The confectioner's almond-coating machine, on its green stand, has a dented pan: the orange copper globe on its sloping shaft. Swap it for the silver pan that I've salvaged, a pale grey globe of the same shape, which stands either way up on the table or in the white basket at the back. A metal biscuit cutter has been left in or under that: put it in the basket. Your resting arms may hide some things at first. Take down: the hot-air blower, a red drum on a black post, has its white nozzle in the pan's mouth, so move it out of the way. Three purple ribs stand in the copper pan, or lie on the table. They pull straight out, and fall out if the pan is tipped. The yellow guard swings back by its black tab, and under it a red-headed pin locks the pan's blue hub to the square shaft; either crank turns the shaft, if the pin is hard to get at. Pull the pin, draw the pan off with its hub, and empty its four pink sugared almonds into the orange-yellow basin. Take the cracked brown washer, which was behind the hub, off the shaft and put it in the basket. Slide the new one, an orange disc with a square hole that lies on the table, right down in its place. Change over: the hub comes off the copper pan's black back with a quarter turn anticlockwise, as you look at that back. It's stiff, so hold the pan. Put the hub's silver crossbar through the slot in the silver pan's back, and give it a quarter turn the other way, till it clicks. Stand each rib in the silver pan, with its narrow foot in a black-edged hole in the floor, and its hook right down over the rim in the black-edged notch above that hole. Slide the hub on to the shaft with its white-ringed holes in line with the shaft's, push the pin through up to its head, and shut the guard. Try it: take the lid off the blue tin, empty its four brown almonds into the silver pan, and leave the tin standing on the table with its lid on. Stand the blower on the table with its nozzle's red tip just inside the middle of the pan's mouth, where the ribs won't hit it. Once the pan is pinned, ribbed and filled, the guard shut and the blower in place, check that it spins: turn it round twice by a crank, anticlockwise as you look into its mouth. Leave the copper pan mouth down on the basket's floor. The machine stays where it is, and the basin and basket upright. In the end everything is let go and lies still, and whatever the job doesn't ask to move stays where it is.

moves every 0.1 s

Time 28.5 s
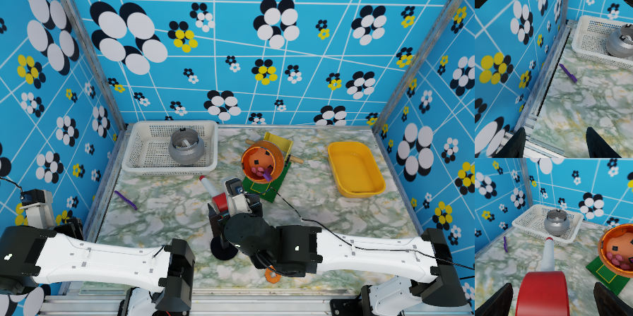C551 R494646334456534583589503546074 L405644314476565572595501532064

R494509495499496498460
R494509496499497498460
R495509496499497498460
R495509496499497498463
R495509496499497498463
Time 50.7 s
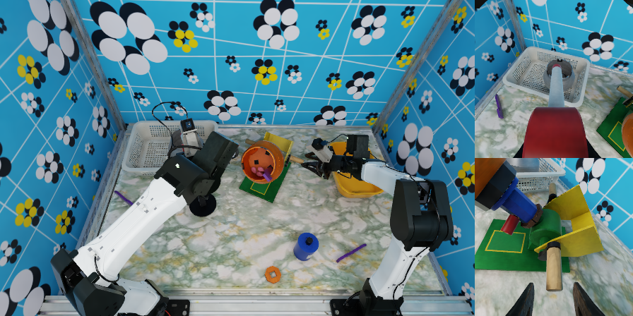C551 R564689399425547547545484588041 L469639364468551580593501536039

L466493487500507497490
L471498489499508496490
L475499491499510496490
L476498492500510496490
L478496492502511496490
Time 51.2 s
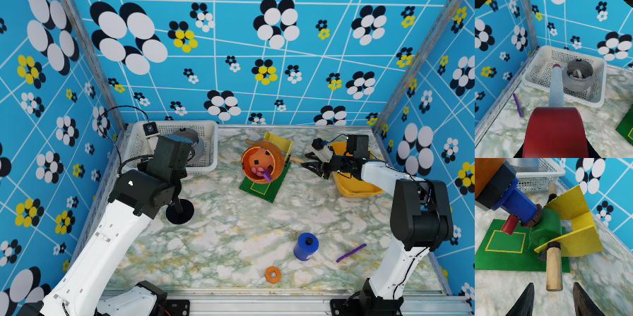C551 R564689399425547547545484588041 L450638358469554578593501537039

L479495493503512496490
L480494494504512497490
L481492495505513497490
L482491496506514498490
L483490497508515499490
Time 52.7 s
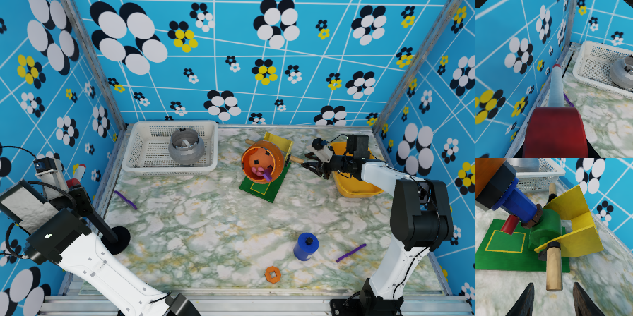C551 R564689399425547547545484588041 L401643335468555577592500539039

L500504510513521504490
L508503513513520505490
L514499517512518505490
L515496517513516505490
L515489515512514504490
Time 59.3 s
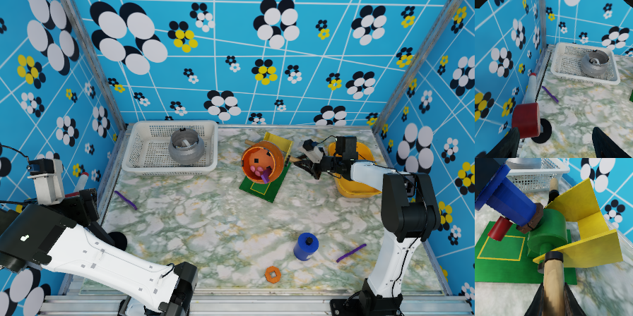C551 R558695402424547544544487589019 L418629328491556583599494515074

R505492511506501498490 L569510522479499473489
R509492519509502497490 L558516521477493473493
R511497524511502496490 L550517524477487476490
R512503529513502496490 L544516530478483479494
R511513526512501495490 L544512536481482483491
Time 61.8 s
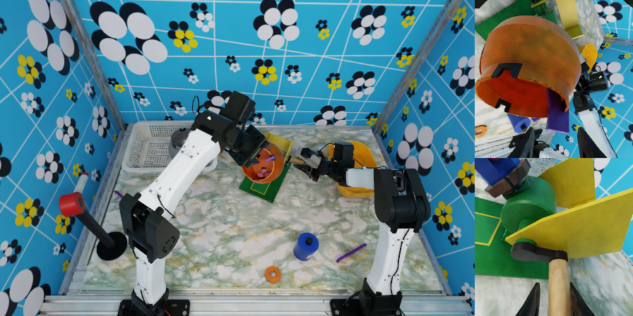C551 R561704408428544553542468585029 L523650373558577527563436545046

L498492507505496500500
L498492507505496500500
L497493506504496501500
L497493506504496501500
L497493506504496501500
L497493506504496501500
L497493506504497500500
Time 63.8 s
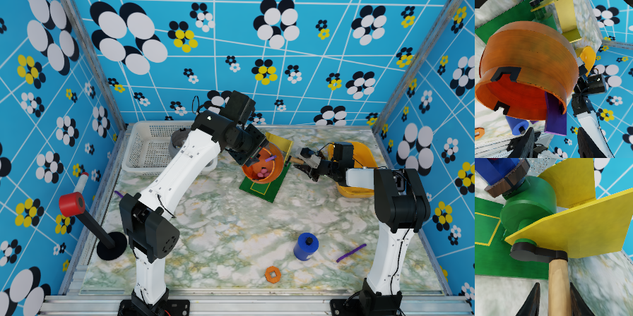C551 R561705408428544553542468585029 L522650374558576529562436545046

L498493503503498500500
L499493503503498500500
L499493503503498500500
L498493503503498500500
L498493503503498499500
L498493503503498499500
L499493502503499500500
L499493501
L499493502
L498493502503499500500
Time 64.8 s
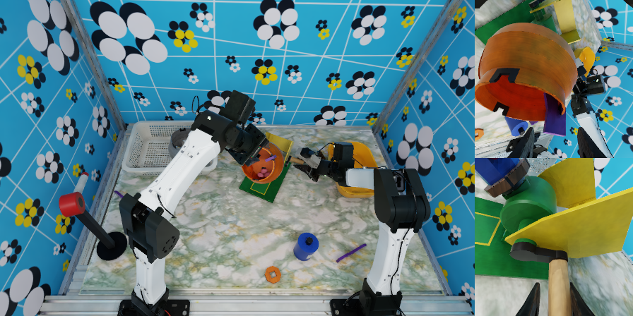C551 R561705408428544553542468585029 L522649374558576530561435545046

L498494502
L498495501
L498495501
L498495501
L498495501
R502488503 L500494502504499499500
R504477507501500500500 L502493502505499499500
R504477507 L504489501505499499500
R503478507503500500500 L505484500504498499500
R502483504504500500500 L504484499504499499500
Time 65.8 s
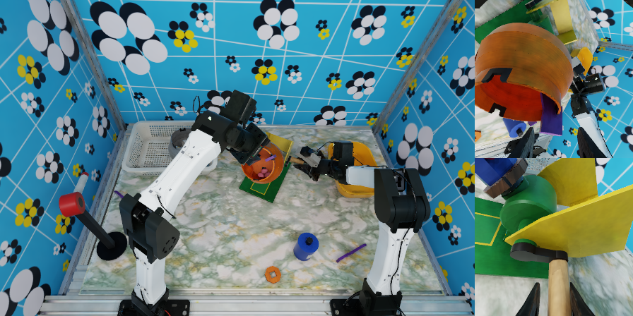C551 R561705408428547551542471586029 L524647375559574532561433544046

R501485502504500500500 L503486500503499499500
R502485502504500500480 L500496501
R502485503504500500480
R500486499502499501489
R500486499502499501491
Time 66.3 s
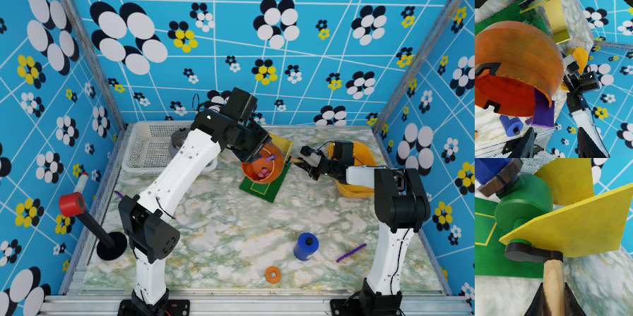C551 R561704409429546553543470585019 L524645374560573533560432543046

R500486499502499501491
R500486499502499501491
R501490500
R502493501503499501490 L500502501
R502497500503499501490 L501502500
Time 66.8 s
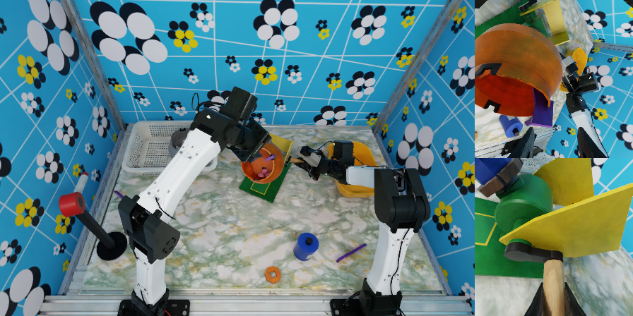C551 R561704409429546553543470585019 L524645375559573534560432543046

R502501499503499501490 L501502500
R499501498503498501490 L501502500
R497502497502498502490 L501502501
R497501497501498502490 L500502501
R497501497500498503490 L500502501
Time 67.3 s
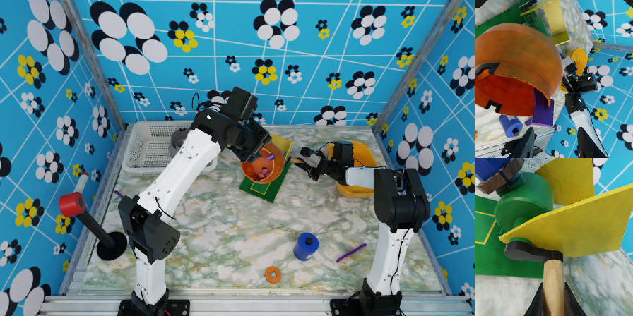C551 R561705409429546554543467584019 L524645374559573534560432543046

R498500497500498503490 L500502501
R497500497500498503490 L500502501
R497501497500498503514 L500502501
R497501497500498503509 L500502501
R498500498500498502506 L500502501
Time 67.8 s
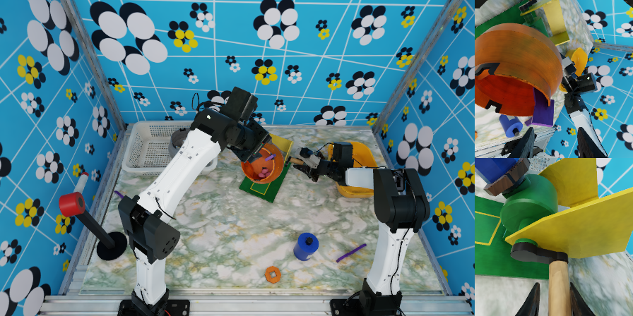C551 R560705408428545553542469585029 L524645374559573534560432543046

L500502501
L500502501
L501502501
L501502501
L499504501499500501500
R501499500500500500500 L497506501497500502500
L497506501497500502500
L498505501
L499504499
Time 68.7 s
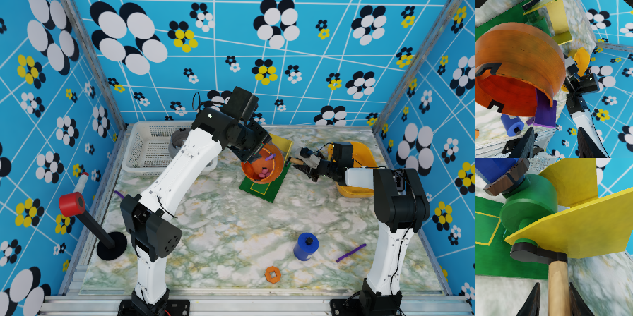C551 R560705408428545553542469585029 L524646374558575533561434544046

R501499500 L499503500
hold
L500502501
hold
L500502501
L500502501
L500502501
L500502501
L500502501
L500502501
L500502500
hold
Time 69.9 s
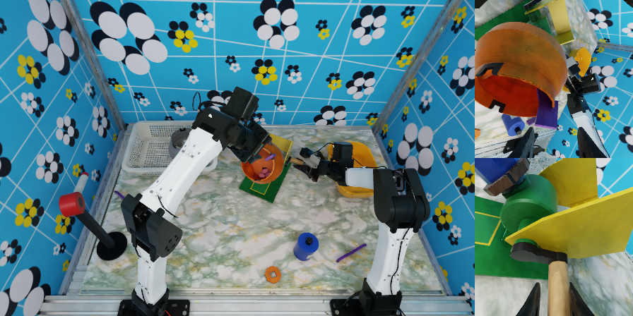C551 R560705408428545552542469585029 L524646374557575532561435545046

hold
hold
hold
hold
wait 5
R501498501
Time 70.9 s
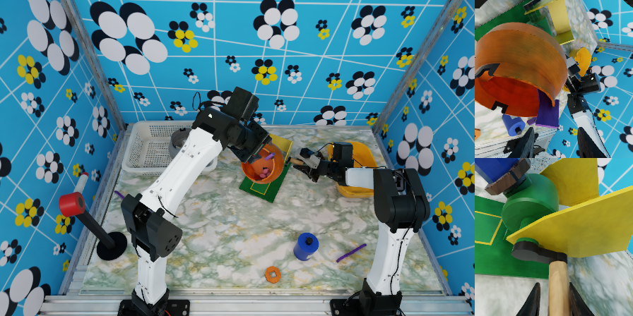C551 R560705408428546552542469585029 L524646374557575532561435544046

R501498501
R501498501
R500498501
R500498501
R500498501
R499495502502500501500 L505507499504506504500
R499493504504499501500 L510514499508512508500
R499493504504499501500 L513518498511517512500
R499493504504500501500 L513519499512519514500
R499494504503500501500 L514520505510515511500
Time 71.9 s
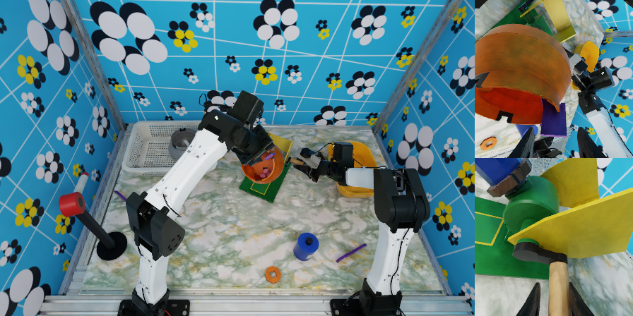C551 R560705408427545552542470586029 L526651374554578530573438529046

R500495504503500500500 L513518511509511508500
R500495504503501500500 L509509511507506504500
R500495504503501500500 L508502508506504502500
R500495504503501500500 L503497505503501501500
R500495504503501500500 L499496505501500501500
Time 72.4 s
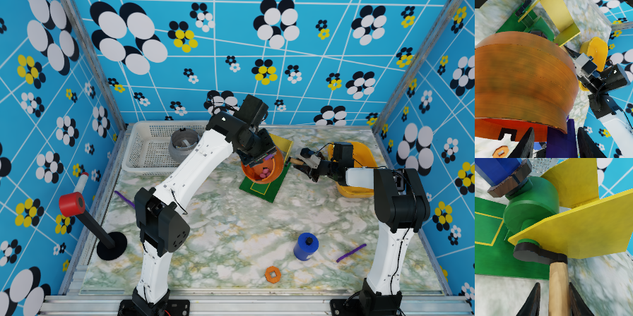C551 R560705408427545551542470586029 L527655376552580530578442522046

R500495504503501500500 L499496504501500501460
R500495504503501500500 L500499501500500501460
R501496504 L499501501500500502473
R501497503 L500502501500500502473
R501498502 L500502501500500501473
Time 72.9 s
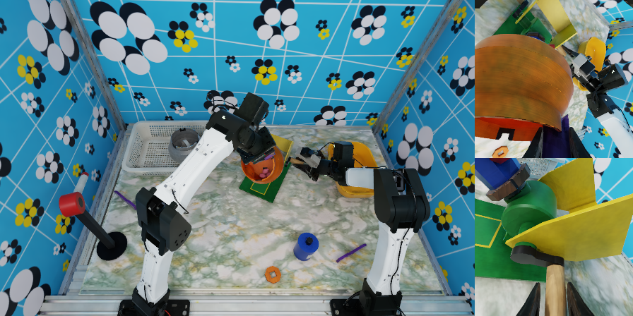C551 R560704408427543552542468585029 L528654376552580530578441521027

L497494490
L494487480501500500490
L488479471
L481472465
L477462459
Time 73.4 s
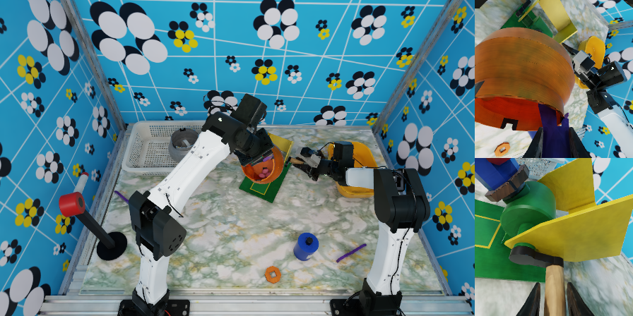C551 R560704409427543553542468585029 L525651372552580531578441521027

L478458458
L487469471
L490472475
L490475477
L489473476
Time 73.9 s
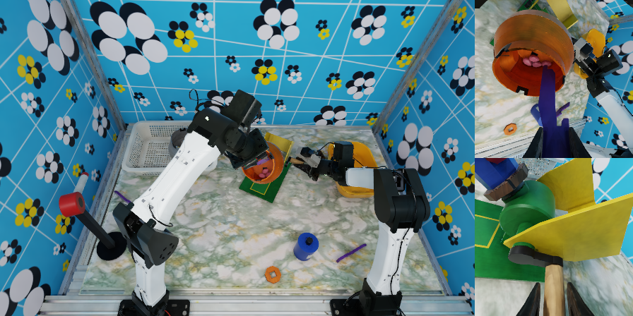C551 R560704409427543553542468585029 L520643363551581529579443521027

L491474481502499498490
R500501500 L490476481503499498490
R500501499 L490479482502499499490
R500502499499500500500 L491482483
R500503498 L492484484501499500490
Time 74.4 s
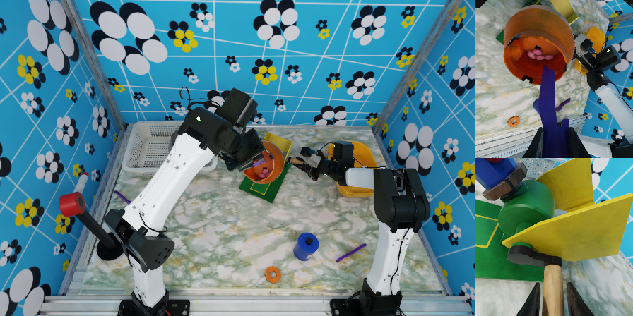C551 R560704409427543553542467584029 L517639358550582528580444521027

R500504498 L493484485
R501504498498500499500 L493482485502499500490
R501504497 L492482486503499500490
R501505497 L492481486503499499490
R501505497 L494485489503498499490
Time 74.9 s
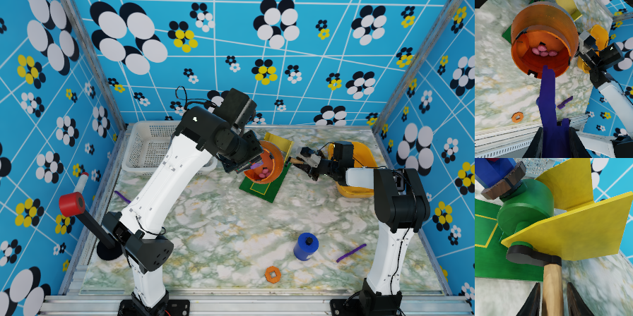C551 R561704409428544553543467584029 L515638356548583528581446522027

R500505497 L496486491503499499490
R500505497 L497487492503499498490
R500505497 L498487493502499498490
R500505497 L498487494502499498490
R500504497 L498487494502499498490
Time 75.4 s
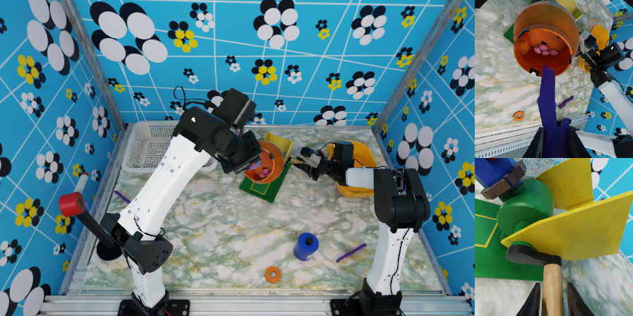C551 R561704409428544553543467584029 L515637355548583528581446522027

R500504497 L499488494503499498490
R500504497 L499489495502499498490
R500503498 L499490495502499498490
R500503498 L499490495502499498490
R500503498 L499489495502499498490
R500503498 L499490495502499498490
R500503498 L499490495502499498490
R500502498 L499490495502499498490
R500502498 L500490495502499498490
R500502498 L499489495502499498490
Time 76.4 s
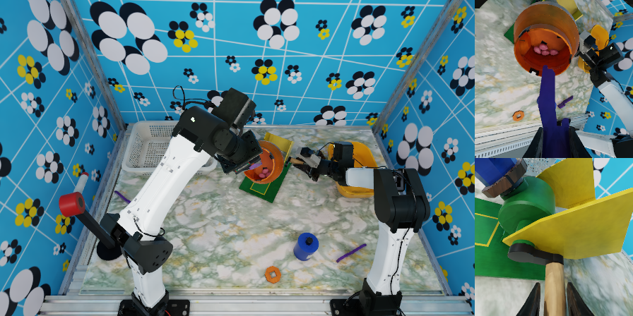C551 R561704409428544553543468585029 L514637355548583528581446522027

R500502499 L499490495503499498490
R500502499 L499490496503499498490
R500502499 L499490496503500498490
R500502499 L500491497
L500493497
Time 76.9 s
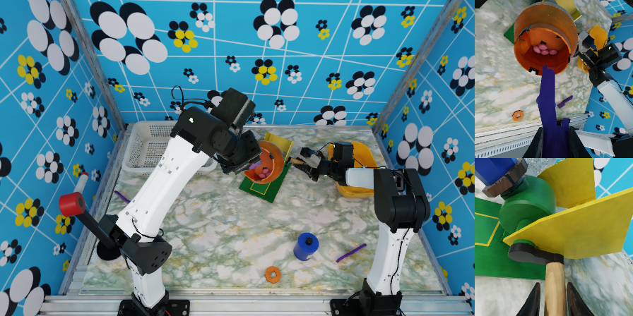C551 R561705409428545553542468585029 L514636354548583529581445522027

L500493497
L500493497
L500493497
L500493497
R500500500 L499503486503500502490
R499499501 L498512475505500506490
R498498502499499501500 L496519466506499509490
R499497503 L497509476508498505490
R500492504501499501500 L498514490510497506490
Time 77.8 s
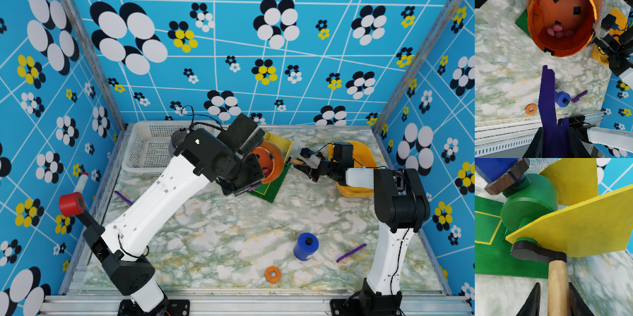C551 R561705408428546552542470585028 L514644342540587528587454518027

R502486506 L500523499511496508490
R504481508503500501500 L500534500511496512490
R503481508504500501500 L505536504514497512490
R501483506504499501500 L507533511517497511490
R501484506504499501500 L509530516519497509490
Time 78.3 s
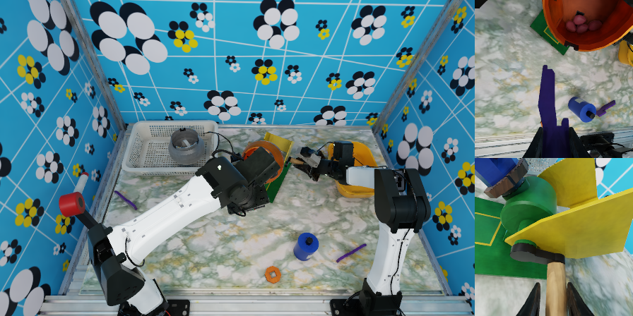C551 R561704408428546552542470586028 L514662339524590536594469514027

R500488504503500501500 L510528519521498508490
R499490502 L511529520523498508490
R499492502502500501500 L510523519521498506490
R500492502502500501481 L510523518523498506490
R501492502502500501481 L510526518525498507490
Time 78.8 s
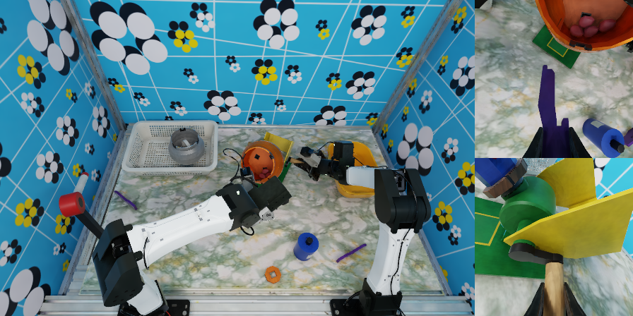C551 R561704408428546552542469585019 L517676342514583554597478508027

R500493501502500501490 L508522515522499506490
R500493501501500501492 L508525514523499506490
R500493501501500501492 L508526514526498506490
R501493501501500501492 L506520511521498505490
R501493501 L506523509522498506490
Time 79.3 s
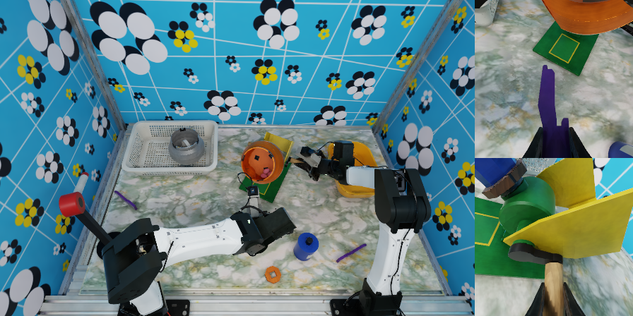C551 R561704408428546552542469585018 L519690343507570571599487502027

R501493501 L505522510526498505490
R501493501 L503517508522498504490
R501487503498500503490 L503522505521498506490
R501481504495500506490 L504520506523497504490
R500480504494499506490 L503519505521497504490
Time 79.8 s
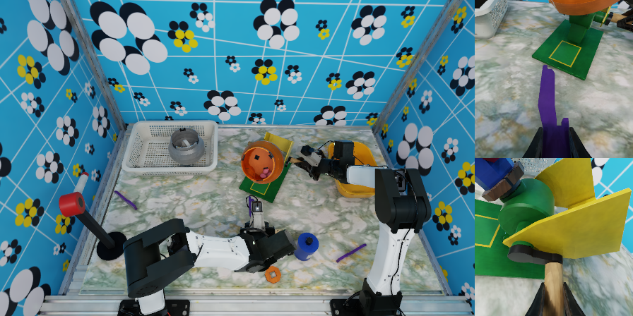C551 R561703409428547551543473586018 L520703344503554584600495499027

R499476502491499507490 L500524502518497504490
R499474500490499508490 L501521504515497501490
R498474498488499509490 L501520504512497499490
R497475497488499509490 L500521503509497499490
R497481497487499510490 L501514502507498499490
